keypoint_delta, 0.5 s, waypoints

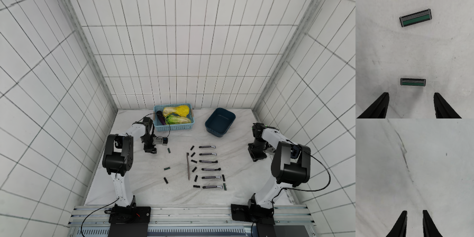R 456 841 400, 14 98 -13, 5 -14 -99, 22. L -161 857 481, 21 98 2, 4 2 -100, 57. Camera 892, -1 76 65, 100 1 0

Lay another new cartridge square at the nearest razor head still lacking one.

R500500500500499496499501505 L506520506498496485498503494
